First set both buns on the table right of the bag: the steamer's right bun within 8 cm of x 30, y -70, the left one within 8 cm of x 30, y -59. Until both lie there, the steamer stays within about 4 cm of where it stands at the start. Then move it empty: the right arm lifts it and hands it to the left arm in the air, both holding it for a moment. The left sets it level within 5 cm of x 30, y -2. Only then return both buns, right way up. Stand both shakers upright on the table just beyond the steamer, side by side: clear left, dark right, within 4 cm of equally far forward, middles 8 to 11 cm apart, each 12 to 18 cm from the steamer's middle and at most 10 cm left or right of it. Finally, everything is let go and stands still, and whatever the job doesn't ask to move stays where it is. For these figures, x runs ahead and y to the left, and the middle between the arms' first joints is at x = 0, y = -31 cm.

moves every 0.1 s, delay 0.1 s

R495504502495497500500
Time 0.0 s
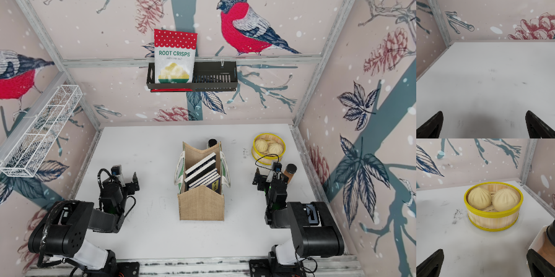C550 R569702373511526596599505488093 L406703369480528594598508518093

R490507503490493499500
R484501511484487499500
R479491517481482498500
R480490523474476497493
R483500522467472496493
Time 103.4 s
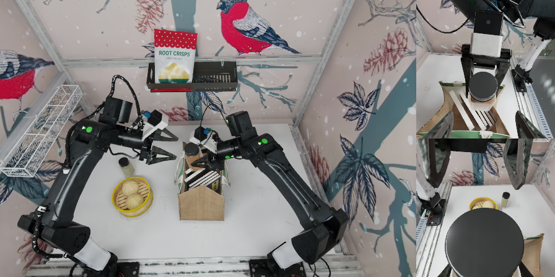C550 R489640347411545505505498600047 L478624345592539501504494400069

R501497484496493502490 L499493492
R503500486495496501490 L499493492
R503500486495496501490 L499493492
R503500486495496501490 L499493492
R503500486495495501490 L499493492
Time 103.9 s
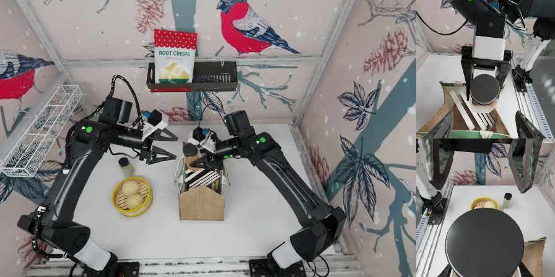C550 R488640346411545503502498600047 L478624345592539502504495400069

R503500486495495501490 L500494493
R503500486495496501490 L501498497
R503499486496495501490 L501502501
R502499486496495501490 L501505504
R503499486496496501490 L501505504
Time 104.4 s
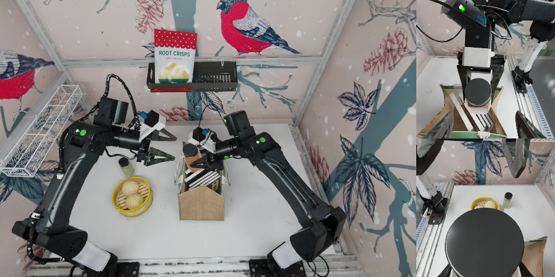C550 R488640346411546503502498600047 L478621342593537503504498400069

R502499487496496502490 L501505504
R502499487496496502490 L501505504
R502499487496496502490 L501505504
R502497487496496502490 L501505503
R502497487497496502490 L501505503
R502497487497496502490 L501505503
R502497487497496502490 L501505503
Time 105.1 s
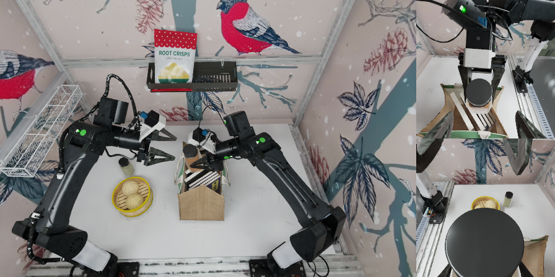C550 R488641346411546502502499600047 L478621343592538503504498400069

R502496487497496502490 L501504502
R502496487497496502490 L501504502
R502496488497496502490 L501503502
R502497489497496502490 L501503502
R501499497499499501490 L506506506
R500501505500501500490 L511508511501499500500
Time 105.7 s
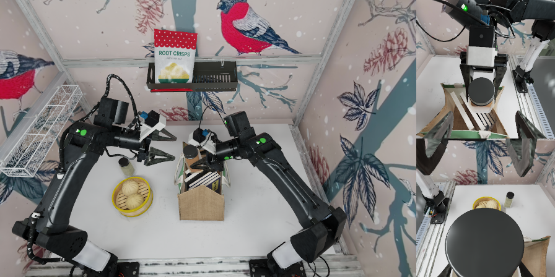C550 R489641345411546501501499600047 L478621343592538504505498400069

R500501504 L520513514
R500501504 L525517517500498501500
R499501502 L526515514
R499501501 L526513512
L522513508499499500500
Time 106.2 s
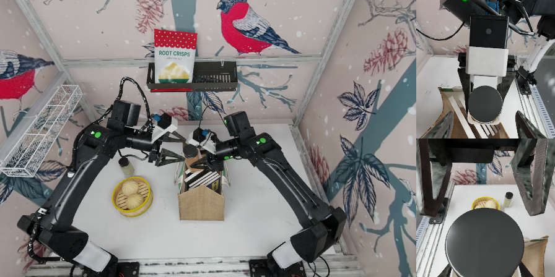C550 R489641345411546502502498600047 L485626345592539503504498400069

R500502502 L519511506
R500501502 L512508506
L507506507
L502501505500500500464
L500498502501501500464
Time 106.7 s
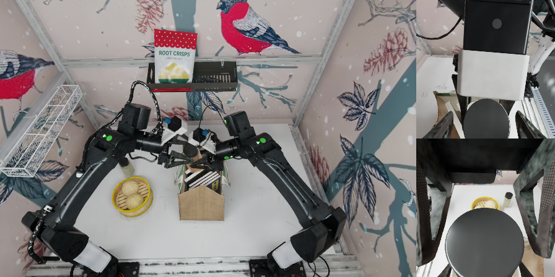C550 R489641346411546503502498600047 L490629345592539503504497400069

L500498501501501500482
L500498502501500500490
L500498502501500500490
L500498502501500500490
L500499502
L500499502
L500498502
L500498502
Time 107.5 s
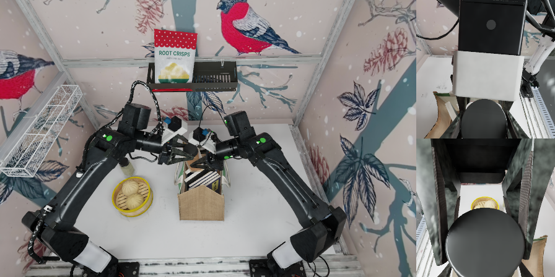C550 R489641346411546503502499600047 L490629345592539503504497400045

L500498502
L500498501
L501497501
L501497501
L501497501
L500497501
L500497501
L500498501
L501498501
R501502499500500499532 L500497500
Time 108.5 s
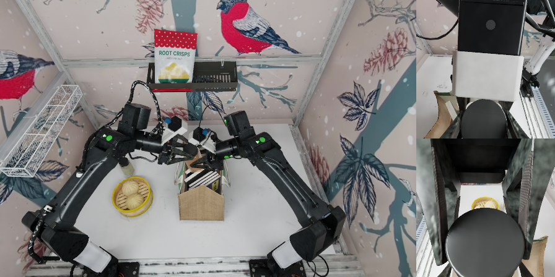C550 R488641346411545502502499600047 L490629345592539503505497400045

R502503498499500499532 L500496500
R502503499499500498520 L500496501
R502505499 L500493500503501498490
R508503496497500498500 L500491500504501497490
R515503493495499497500 L501490499504501497490
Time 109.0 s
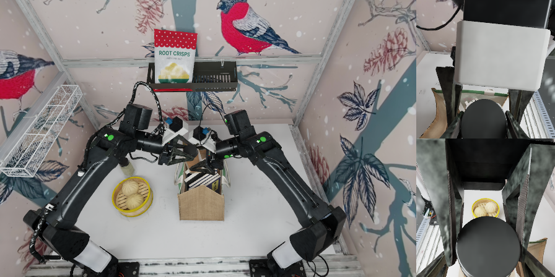C550 R488639346410545502501499600078 L490631346591541502505495400045

R527496492494498497500 L501490499504501497490
R537490493494499497500 L501490499504501497490
R548487497497505498500 L492486504505497496490
R555490498498509498500 L483483507505493496490
R558501504497516497500 L462480516506484496490
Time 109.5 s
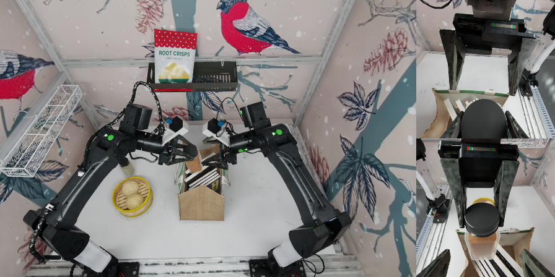C550 R500633348410544505505500600078 L490631346591541503506495400045

R557505508498521496500 L443477523507475496490
R542507503498517497500 L429478532508468497490
R529511500497513497500 L424481538508464497490
R516512500496508497500 L425493547508462498490
R509512500496505497500 L428505553507461499490
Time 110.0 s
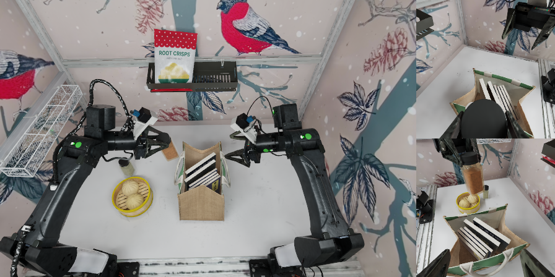C550 R518631352413544523526499597078 L465627357584539538541500409045

R504509499497502497500 L439521558506463499490
R502507498498501498500 L447530560507464500490
R502506498498501498500 L457539555507465500490
R502506498498501498500 L462541550507464500490
R502506498498501498500 L463547546506463499490
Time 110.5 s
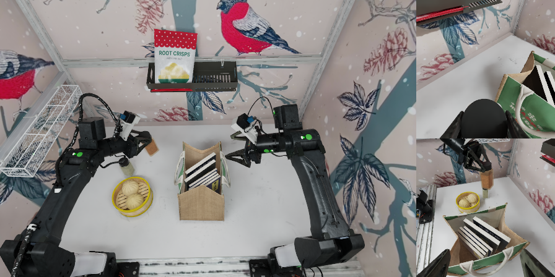C550 R519631352413544524526499596078 L444648375558545568577498436045

R502506498498501498500 L463551543506461499490
R502506498498501498500 L465553537505461498490
R502506498498501498500 L466556533504461498490
R502506498498501498500 L469553527504465497490
R502506498 L473549522506468497490
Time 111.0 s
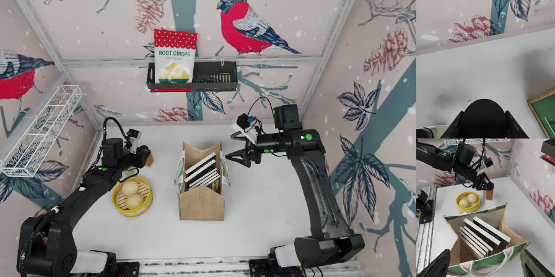C550 R519631352413544524526500597078 L432681384523555580597497474045

R502506498 L482535517508478497490
R501505499 L490523514509486498490
R501504499 L493510512510492498490
R501504499 L496504511509495498490
R501504499 L497497509509496499490
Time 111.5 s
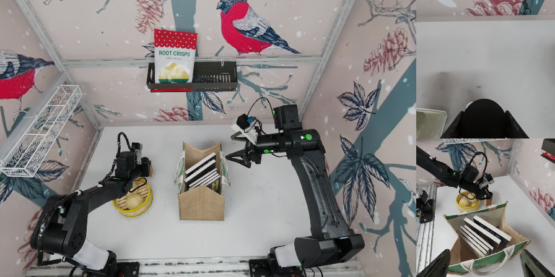C550 R519632352414545524527500596078 L428702385508559581600496493045

R501504499 L497496507507497499490
R501504499 L497499502503498500526
R501504499 L497503500500499501526
R501504499 L497504499499499501517
R501504499 L497505499
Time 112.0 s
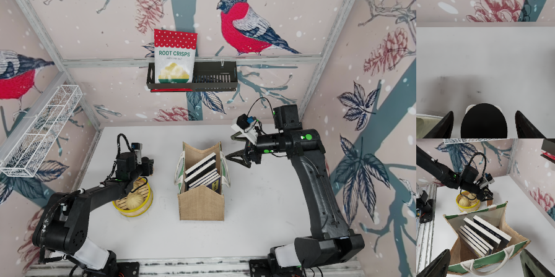C550 R519632352414545524527501596078 L428701387508555583600495494069

R501503499 L498505499
L498505498
L497505499
L497505499
L497505499
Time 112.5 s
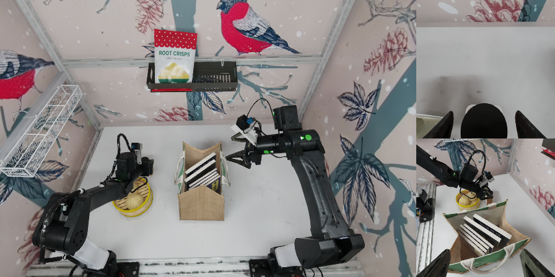C550 R519633351414546524527501596078 L428701387508555583600495494069

L497505499
L497505499
L497505499
L497505499
L498505499
L498505498
L499504499
L498503499
L498503499
L498503499
L498504499
L498503499
L498503499
L498504498
L498503499
L498498492
L498493486497500501500
L497474476
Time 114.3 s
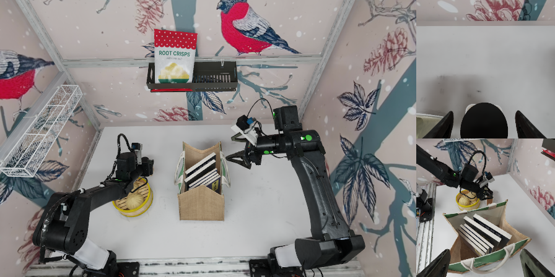C550 R519633351414546524527501596078 L427702386508556582600496494069

L496456469
L495443468501500500500
L496440469
L497452479500500500500
L498464485501500500500
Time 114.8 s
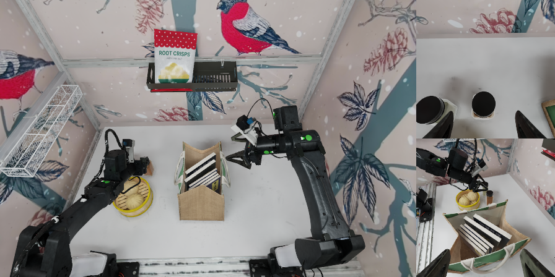C550 R519633351414546524527501596078 L426684378508553584600495493069

L499486490
L500498493
L500505496497500501500
L500509497496500501500
L500507498
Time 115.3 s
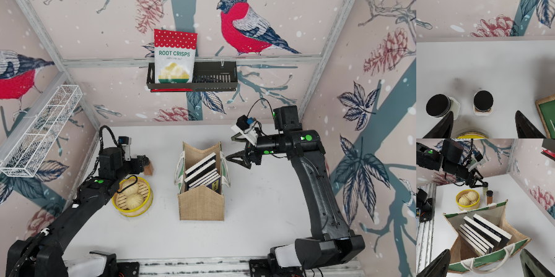C550 R519633351414546524527501596078 L426677375508554584600495493069

L500506499
L500503499
hold
hold
hold
hold
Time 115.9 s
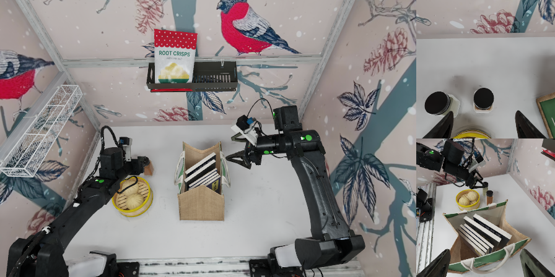C550 R519633351414546524527501596078 L426679375508556583600495493069

hold
hold
hold
L500498500
L500498500
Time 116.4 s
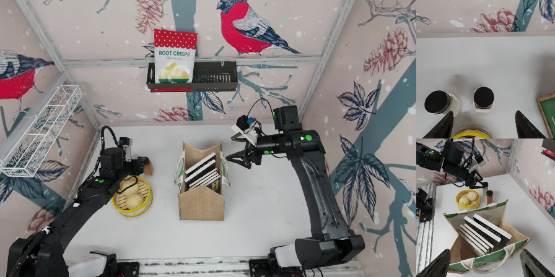C550 R519633351414546524527501596078 L426679374508556582600495493069

L500498500
L500498500
L500498500
L500498500
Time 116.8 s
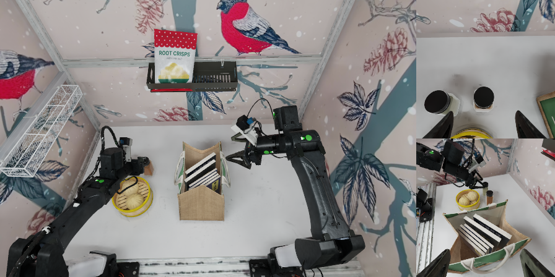C550 R519633351414546524527501596078 L426679374508556582600495493069

done
